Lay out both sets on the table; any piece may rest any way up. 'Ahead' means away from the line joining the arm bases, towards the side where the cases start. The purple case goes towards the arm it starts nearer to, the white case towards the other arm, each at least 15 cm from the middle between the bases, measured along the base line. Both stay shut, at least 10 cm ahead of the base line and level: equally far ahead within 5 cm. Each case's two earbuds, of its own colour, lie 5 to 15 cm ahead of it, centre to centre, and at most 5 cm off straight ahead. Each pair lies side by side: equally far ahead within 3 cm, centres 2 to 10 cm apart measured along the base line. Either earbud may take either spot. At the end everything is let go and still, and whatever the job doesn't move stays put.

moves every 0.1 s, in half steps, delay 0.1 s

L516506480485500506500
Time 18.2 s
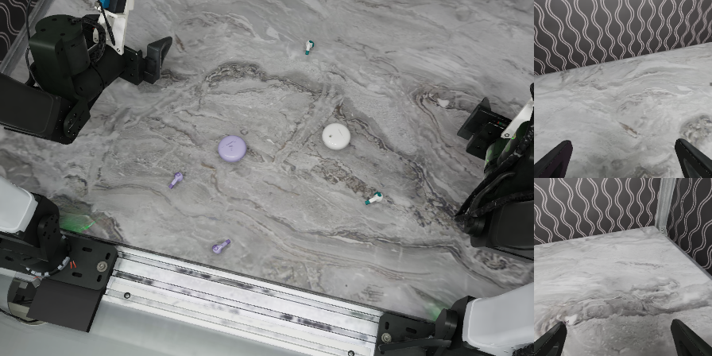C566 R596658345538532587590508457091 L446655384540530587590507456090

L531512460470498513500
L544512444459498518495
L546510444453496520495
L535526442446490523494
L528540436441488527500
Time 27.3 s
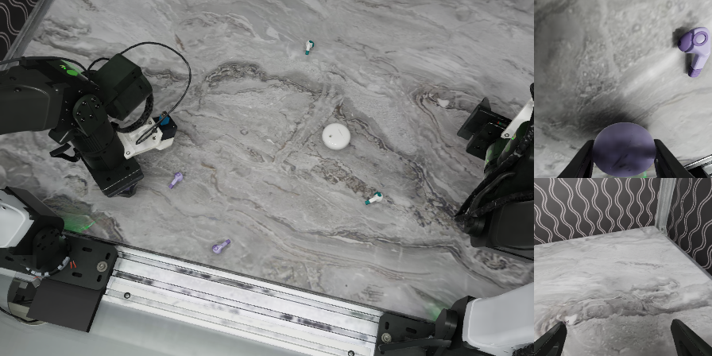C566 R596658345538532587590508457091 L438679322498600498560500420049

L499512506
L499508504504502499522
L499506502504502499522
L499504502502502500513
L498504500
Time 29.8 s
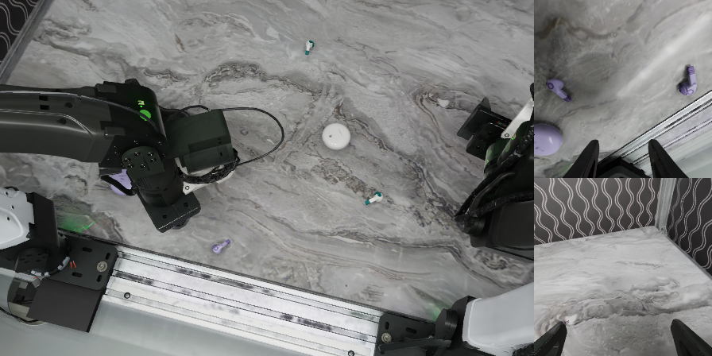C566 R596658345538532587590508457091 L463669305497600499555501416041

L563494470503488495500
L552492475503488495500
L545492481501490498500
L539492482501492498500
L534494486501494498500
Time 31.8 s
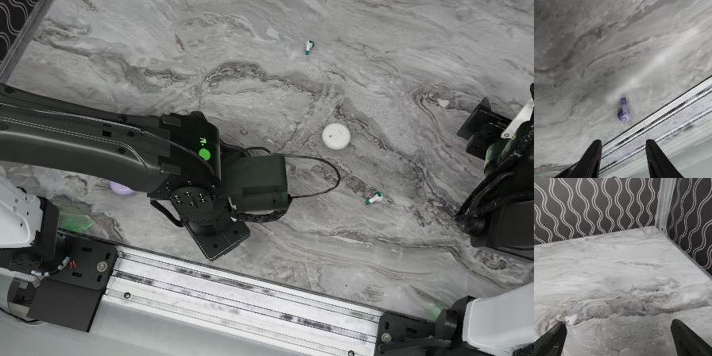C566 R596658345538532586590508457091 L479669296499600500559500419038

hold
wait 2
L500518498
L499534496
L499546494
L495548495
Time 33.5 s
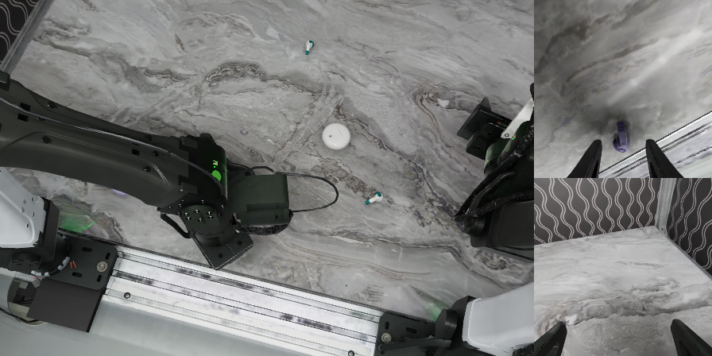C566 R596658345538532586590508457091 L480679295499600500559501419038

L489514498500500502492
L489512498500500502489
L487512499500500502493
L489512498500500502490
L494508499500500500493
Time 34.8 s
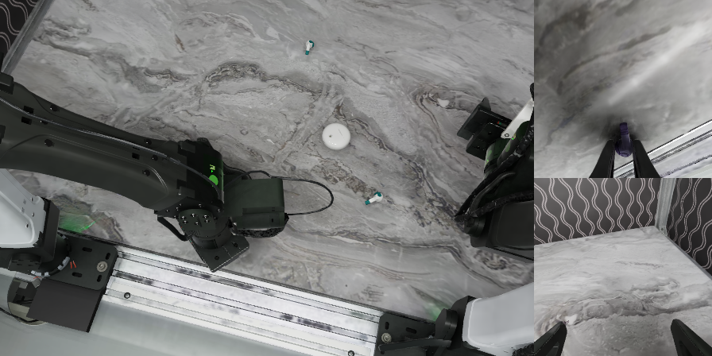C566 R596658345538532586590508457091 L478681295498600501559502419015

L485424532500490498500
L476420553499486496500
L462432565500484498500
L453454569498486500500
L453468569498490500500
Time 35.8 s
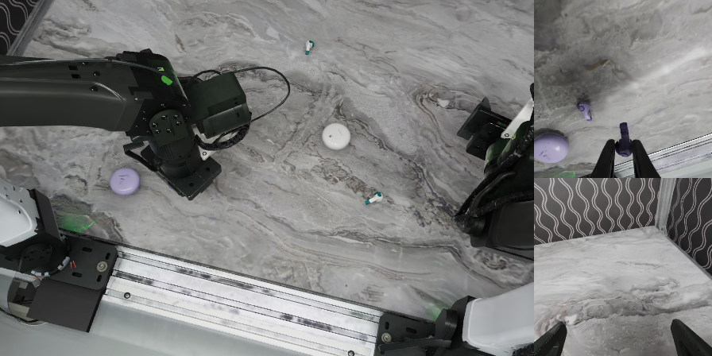C566 R596658345538532586590508457091 L467669318498600500576502435015

L449490570500494498500
L452490567500494498500
L454494567499494496500
L457498570499494496500
L462500571499494496500
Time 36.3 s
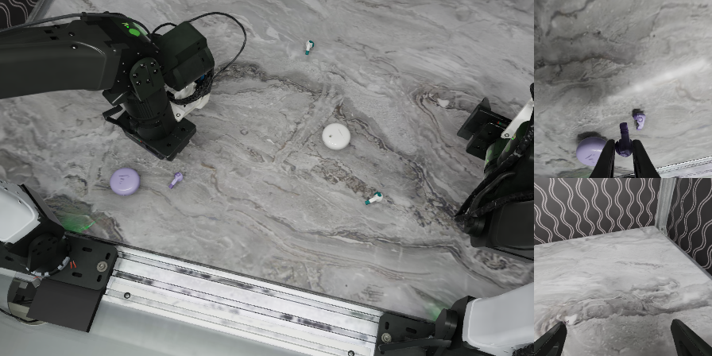C566 R596658345538532586590508457091 L456669332497600500583502444015

L476514563501496496500
L488520552502498493500
L494524543502498493500
L494524536504498493500
L496518528502498493500
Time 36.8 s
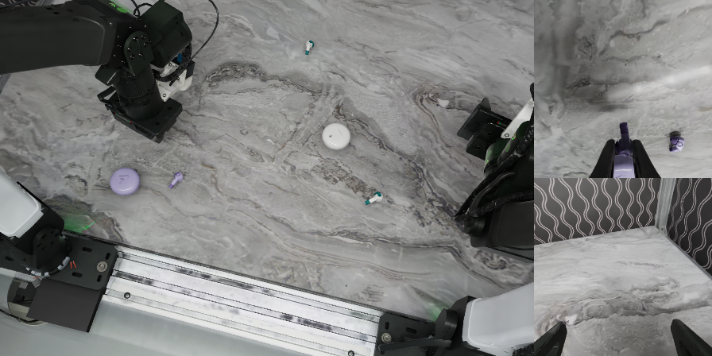C566 R596658345538532586590508457091 L450674342496600498587503450015

L500518516502500493500
L499518506
L499520502
L499518502
L500518502
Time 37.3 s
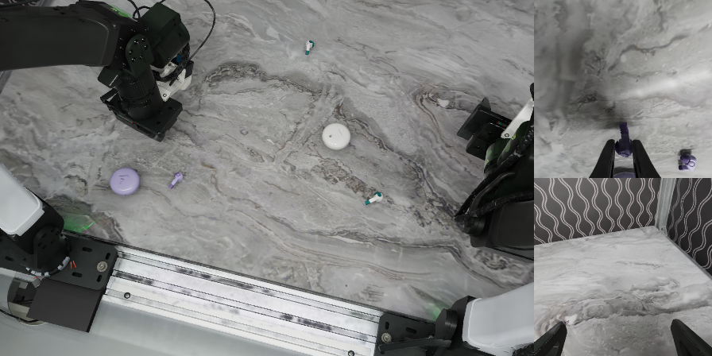C566 R596658345538532586590508457091 L450678344497600499587502451015

L501516504
L500512502
L499508502
L498504500499502496521
L498502499499502496521
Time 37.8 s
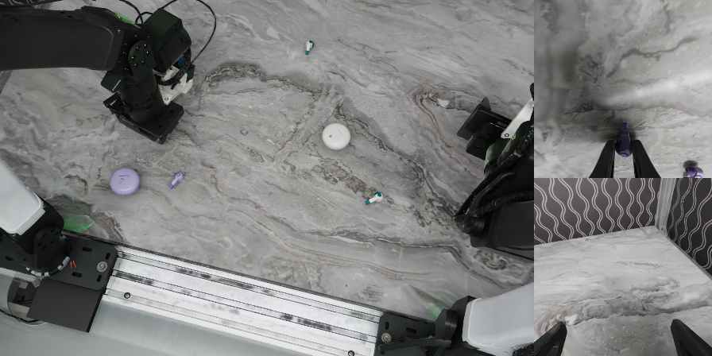C566 R596658345538532586590508457091 L450680344497600500587502451018

L498502499497502497514
L497502497
hold
hold
hold
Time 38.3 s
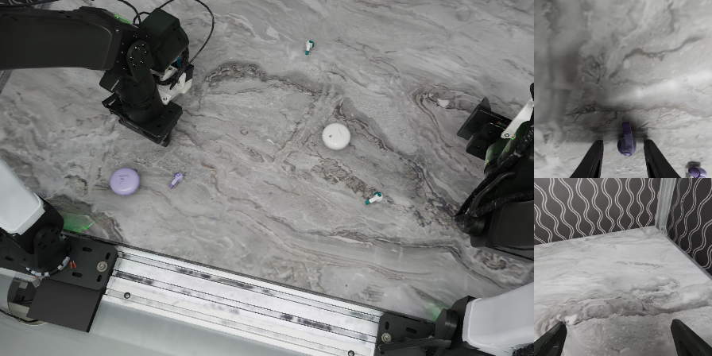C566 R596658345538532586590508457091 L449681344498600499587502451035

hold
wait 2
L502470500
L503442497
L519422475
L535408459
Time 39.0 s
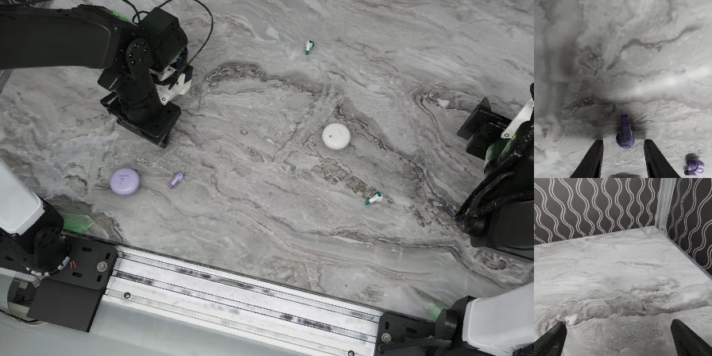C566 R596658345538532586590508457091 L449678343498600498587501450035

L541432439
L537460433
L527480442499492502500
L522488454500490502500
L515490461500490502500
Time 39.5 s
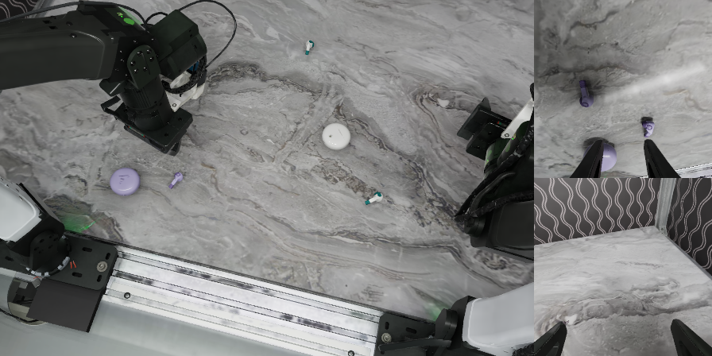C566 R596658345538532586590508457091 L457669334499600499585501447035

L513492468502492500500
L510492473502492500500
L508494475502494500500
L511492479502494500500
L512494481
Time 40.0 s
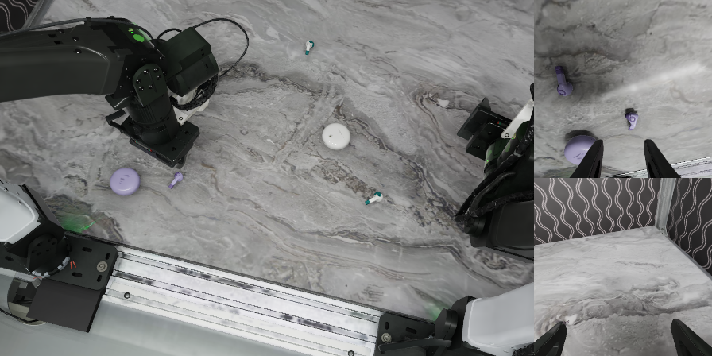C566 R596658345538532586590508457091 L459670328498600499586501449035

L512494481
L508494484
L505492488
L502492493
L503492495
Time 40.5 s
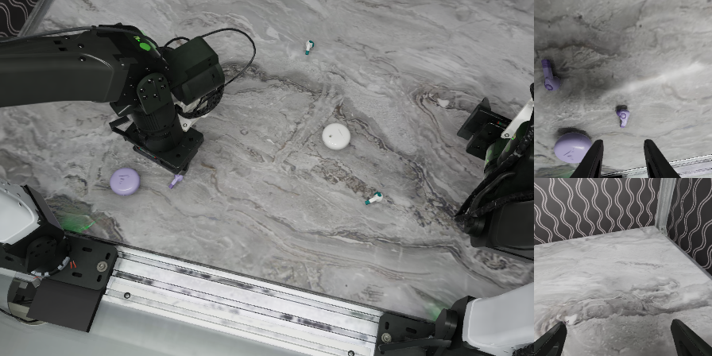C566 R596658345538532586590508457091 L460670326498600498586501450035

L503492495
L503492495
L501492496
L500496498
hold
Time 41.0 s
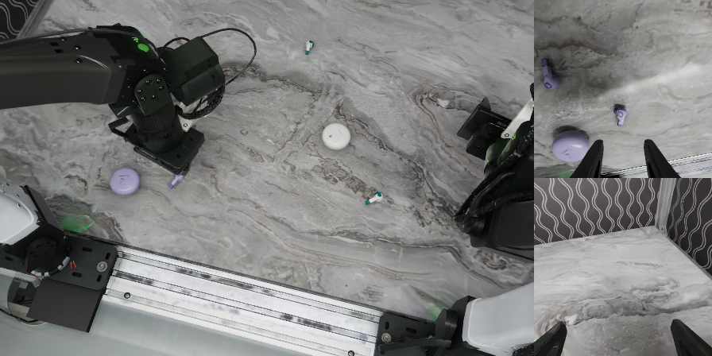C566 R596658345538532586590508457091 L461669325499600499587500450035

hold
hold
L496520501
L497534503
L497544505
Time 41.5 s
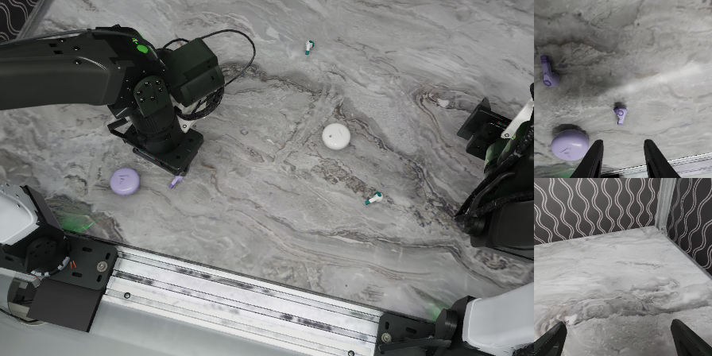C566 R596658345538532586590508457091 L460670325498600499587501451035

L505542511
L507530513
L510526514
L507524513
L505528511
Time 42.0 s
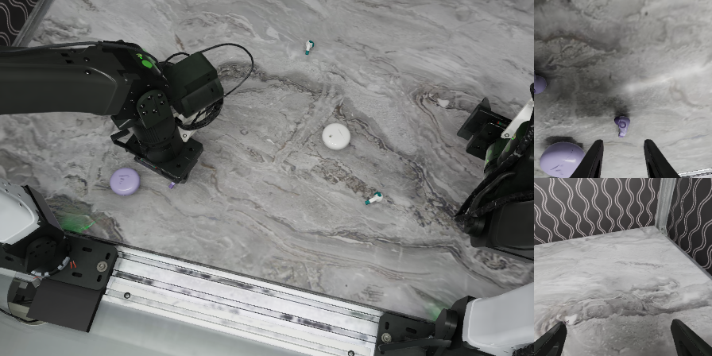C566 R596658345538532586590508457091 L460675324499600499587501451035

L502528510
L504528509
L504524509
L504518509
L504514509
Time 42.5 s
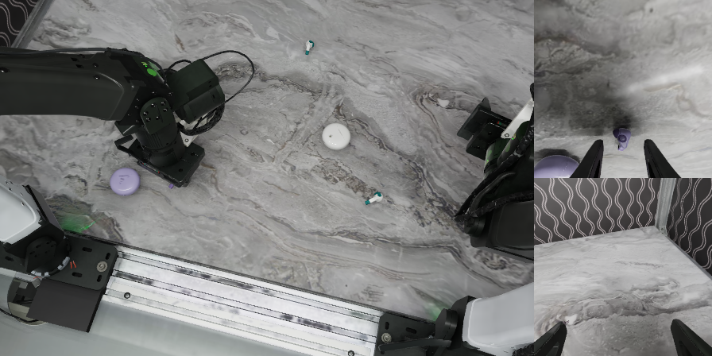C566 R596658345538532586590508457091 L460679325499600499587501451035

L504510507502502500494
L502512508500502500494
L499512506500502500490
L499510506500500500493
L499508504500502502490
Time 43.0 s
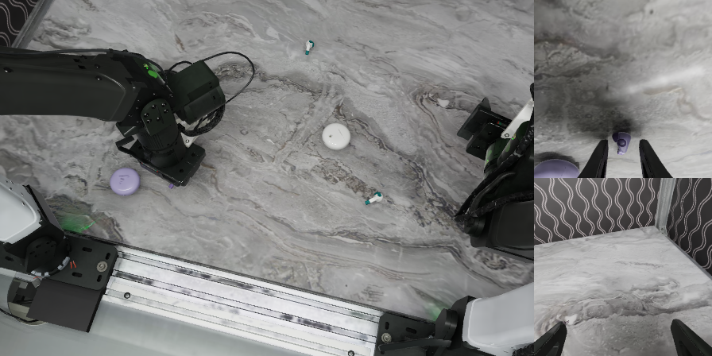C566 R596658345538532586590508457091 L460680325499600499587501451026

L501506504500502500494
L499504504500502500489
L499502504500500500492
L499500502500500500495
L500500500500500500495
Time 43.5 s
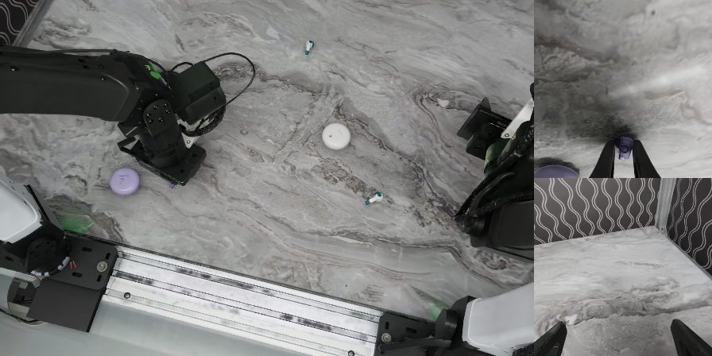C566 R596658345538532586590508457091 L460681325499600499587501450015

L500500500500500500495
L500500500500500500505
L496466507500494500507
L489430513500490500500
L475420535502482500500
L465422552503476497500
L448440558500474500500
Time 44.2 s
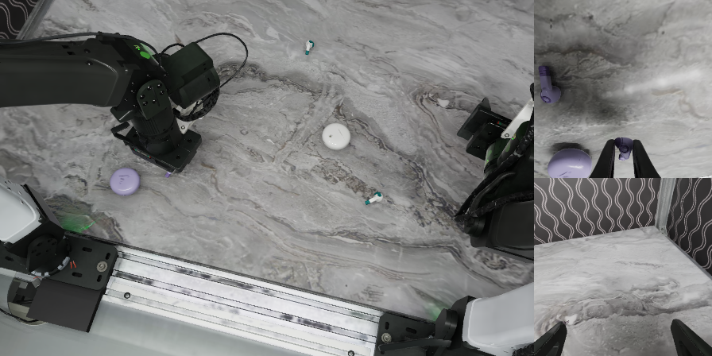C566 R596658345538532586590508457091 L458674329499600500590500456015

L457460535499482502500
L462472538500486500500
L460480547500484500500
L451484563501478498500
L468486553501482498500
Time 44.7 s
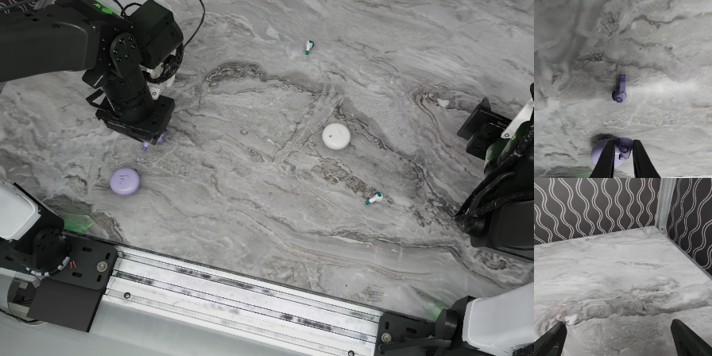C566 R596658345538532586590508457091 L448670339498600499596502473015

L475506543501486498500
L483518539501486498500
L482524544503484497500
L483522541503486497500
L493514532505490497500
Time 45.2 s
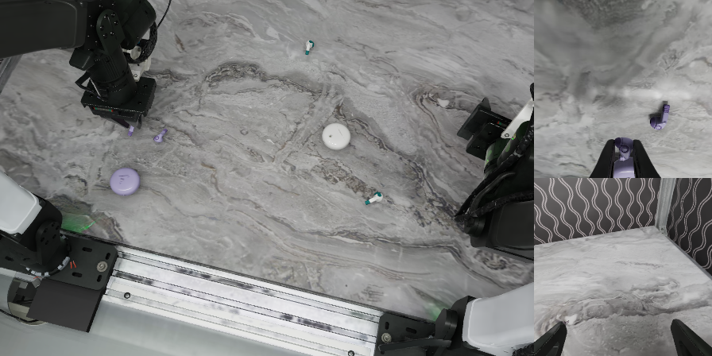C566 R596658345538532586590508457091 L440673347497600497599502486015

L501514520505496497500
L505516513503498497500
L504518507
L502520501
L502518501
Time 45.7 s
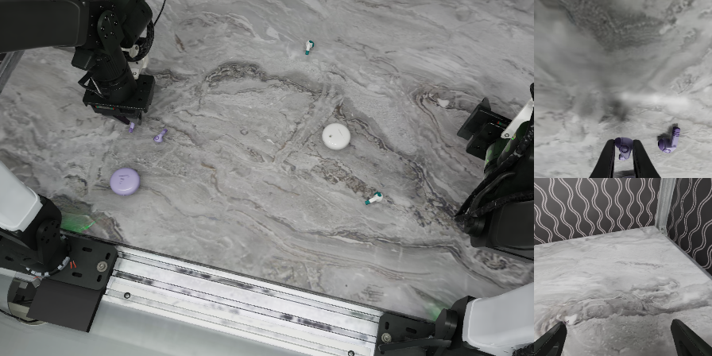C566 R596658345538532586590508457091 L439677350498600499599502489015

L502518501
L503514503
L502510501
L504506501
L504504499501498498521
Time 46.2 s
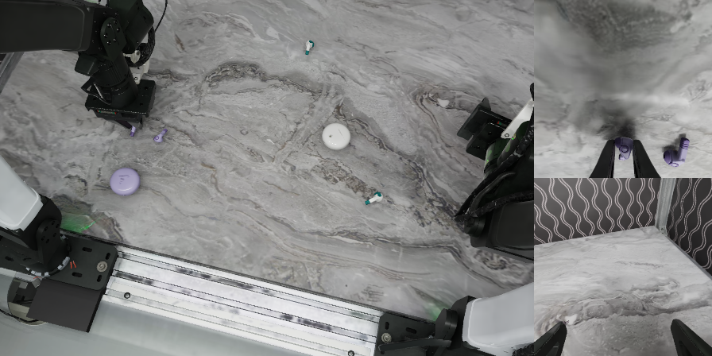C566 R596658345538532586590508457091 L439680350498600498599502489015

L504504499501498498521
L504502499500498498513
hold
hold
L504498499
L504498499
L504498499
L504498501
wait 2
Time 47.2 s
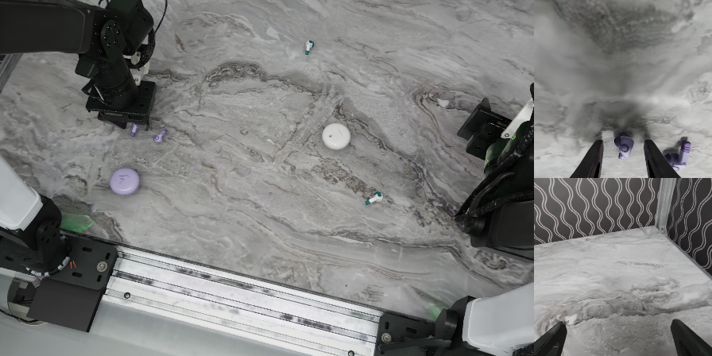C566 R596658345538532586590508457091 L439681350498600499599502489035

hold
hold
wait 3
R478504501489500505500 L499468502
R453508501476498510500 L498438500
R447506502472500511500 L496426501
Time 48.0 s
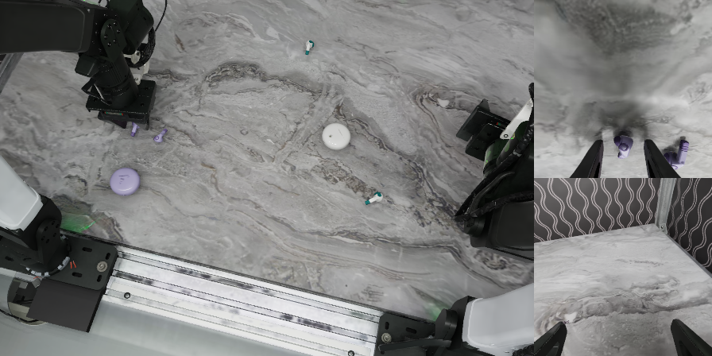C566 R594659345538535586590507458091 L439679351498600499600501490035

R451506502470502511495 L486412493502502500536
R457522494464506513495 L475410481498502500536
R454532487458508514500 L467406475496502501519
R468524487468508512500 L474428476
R462520487466508512500 L469428473494504501519
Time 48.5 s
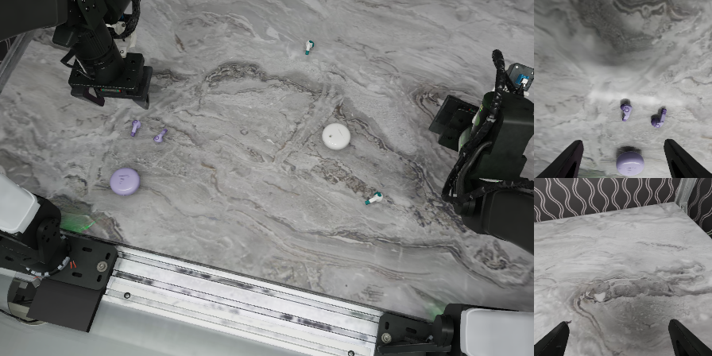C566 R582659347531551580591507460087 L438664352500600501600500492071

R454520487460508514500 L461428468495506503519
R452512489466506512500 L465432474497506503510
R444512489460506514494 L476450477499506502500
R440528480450508514494 L485474481499508502500
R423532480442506516494 L490490484497506503500
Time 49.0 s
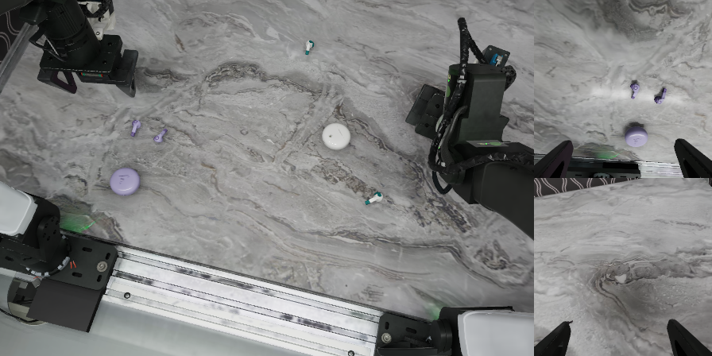C566 R571660348525567570591508460083 L433653350500600500600500492089

R420534476440506517500 L491492490
R422536467438508517495 L492490492
R421536462434506518500 L492492494
R418534460434504518495 L493492496
R416532459434504518500 L495492497
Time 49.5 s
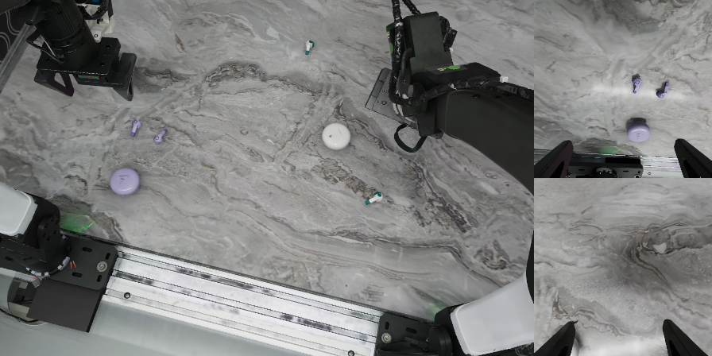C566 R553663351516587547591506458076 L433653349499600498600500491089

R444526454448504513500 L496494499
R449524451449504512500
R453520452453502511500
R448516463455502511500
R461514464465500507500
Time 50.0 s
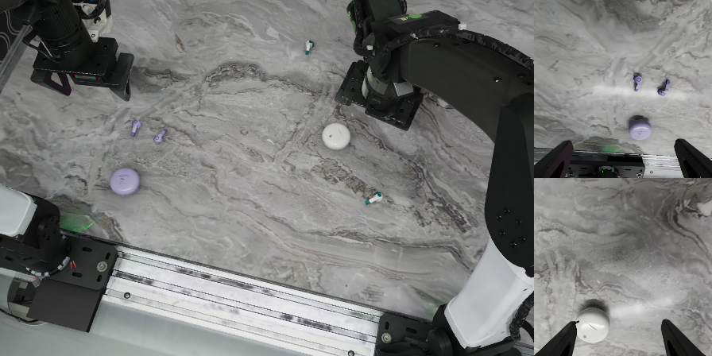C566 R541666351507597524590504457074 L432652348499600499599501490089

R470512460466500506500
R476510461468500504500
R474508467470500505500
R474508469472500503500
R477508466472500503500
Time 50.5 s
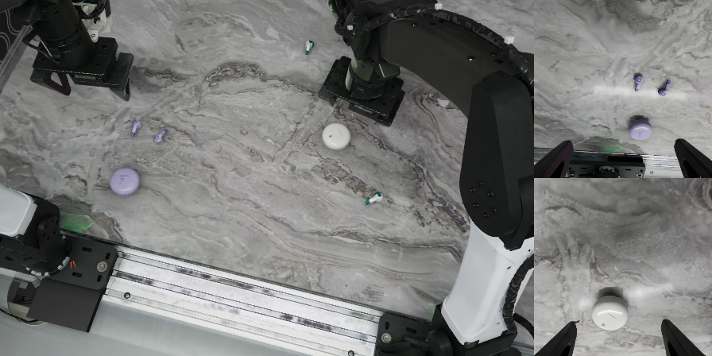C566 R534667350502599513590504457074 L432652348499600499599501490089

R480508468474500502500
R482508467474500502500
R484506467474500502500
R488506468477500499500
R494504468481500498500
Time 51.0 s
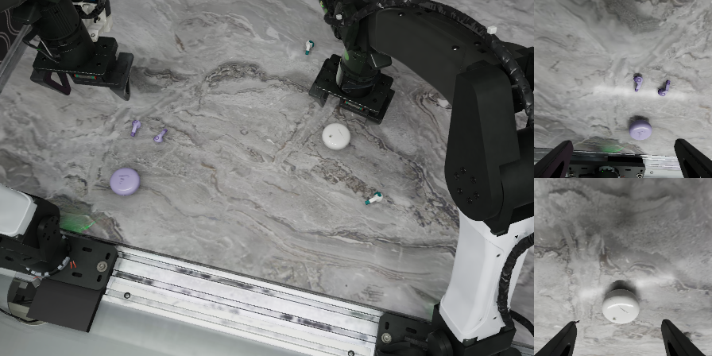C566 R530668351499600506590504456074 L432652348499600499599501490089

R498504467483498498500
R501504469485498497500
R501504471485500497500
R501504471485500497500
R500504475487500497500
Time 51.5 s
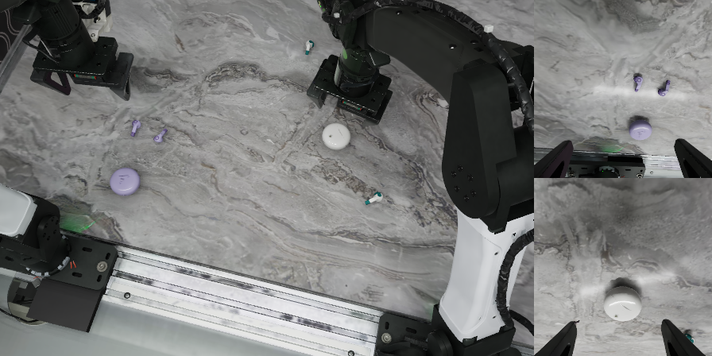C566 R530668349498600503590503456074 L432652348499600499599501490089

R500502482489500498500
R501502487493500498500
R502500493
hold
hold
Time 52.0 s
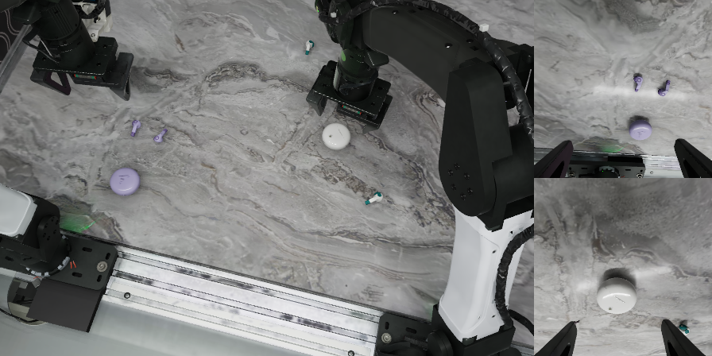C566 R530668346499600498590500456074 L432652348499600499599501490089

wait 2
R496520499
R491534498
R490546494
R493552489
R498538492
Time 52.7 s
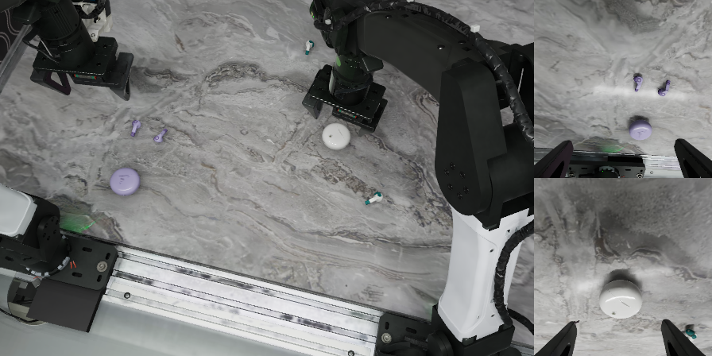C566 R528672346499600498590500457074 L432652348499600499599501490089

R500532498
R500528502
R503532497
R505534495
R504532493
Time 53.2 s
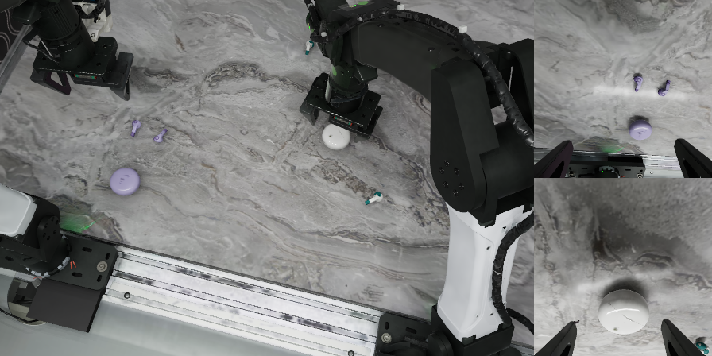C566 R528676346499600498590500456074 L432652348499600499599501490089

R505530495
R503524495
R505520495
R505516495500500500491
R504514493500500498491
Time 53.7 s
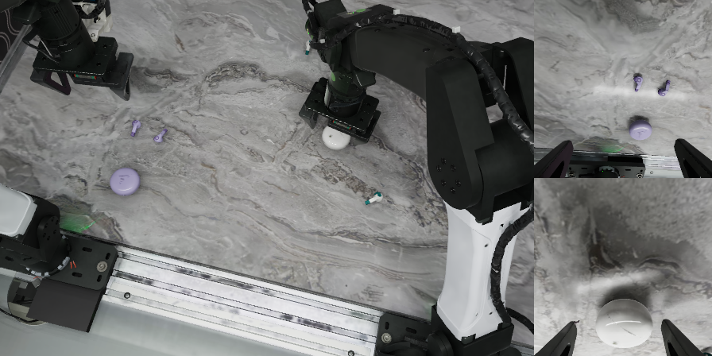C566 R527679346499600499590500456072 L432652348499600499599501490089

R506514490500500498488
R506512492500500498493
R504510493500500498490
R502504500500500500493
R502502501502500500485
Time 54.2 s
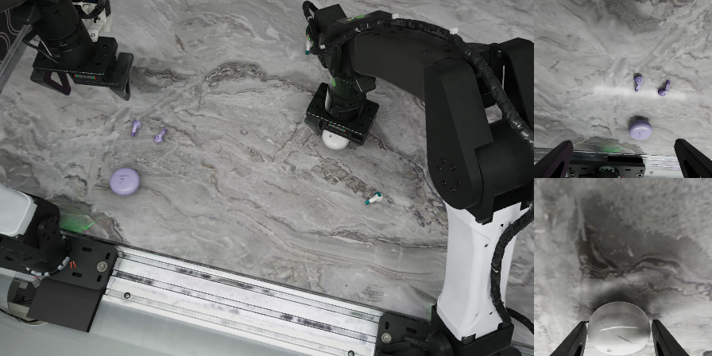C566 R528681345499600498590500456055 L432652348499600499599501490089

R502502501500500500489
R502502500500500500493
R503502497500500498493
R503502497500500498493
R502500500
R502500500
R502502500
R505470495500498500504
R506438490
R512424466500492500500
R518414446502488501500
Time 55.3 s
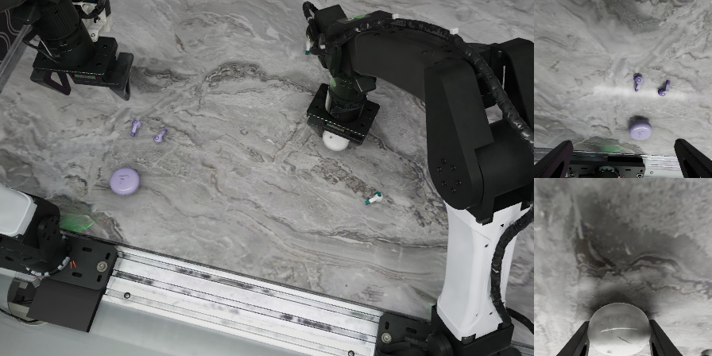C566 R528680344500600496590498456049 L432652348499600499599501490089

R520414440505486503500
R523440425502484501500
R523464418502482501500
R523478416500482502500
R520480423505482503500
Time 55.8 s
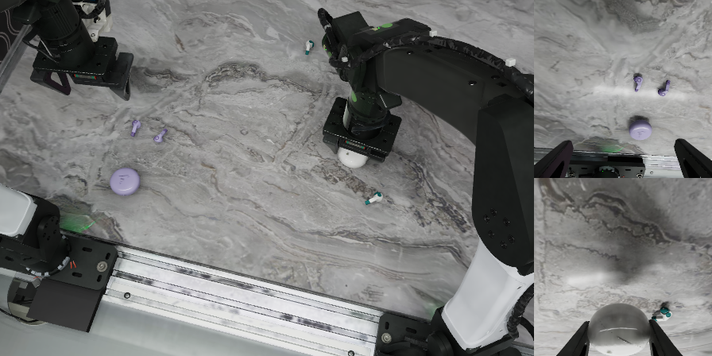C566 R534670329501600496593498462049 L432652348499600499599501490089

R518478432507482504500
R517480434507480504500
R517484432507480504500
R518490432507480504500
R518494432507482504500
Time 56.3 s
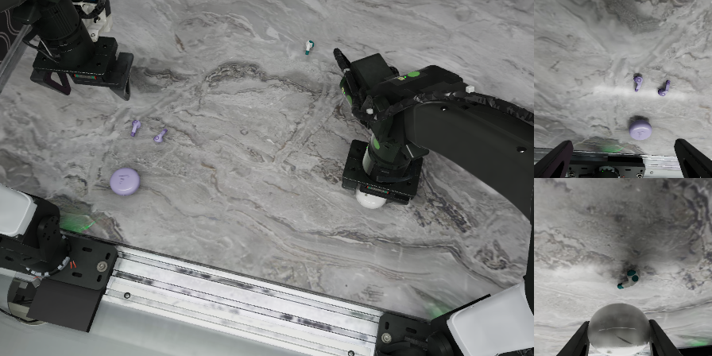C566 R539670312501600495596498471049 L432652348499600499599501490089

R514510445507484504500
R508520463507484504500
R504526474505486505500
R501522485505488505500
R495512497507490504500
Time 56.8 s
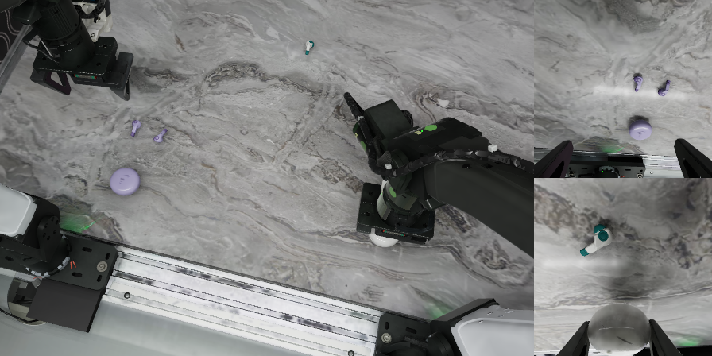C566 R543675299502600495598497479049 L432652348499600499599501490089

R491508506510492506500
R490508511510494506500
R493508512507496504500
R491508513507496504500
R491510513505496505500
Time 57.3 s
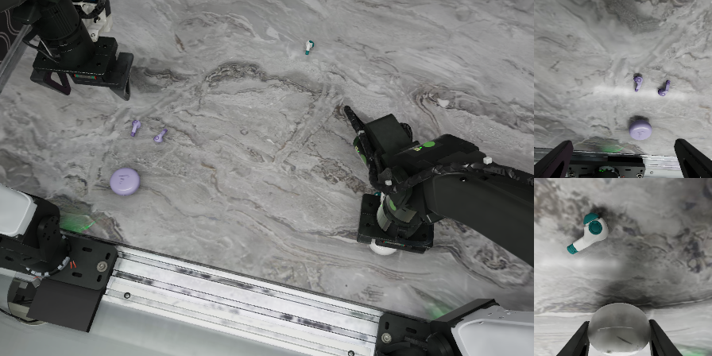C566 R544678298501600496598498481049 L432652348499600499599501490089

R494512508503496503500
R493510506
R494504508
R494500508503496503522
R493498506503496503522
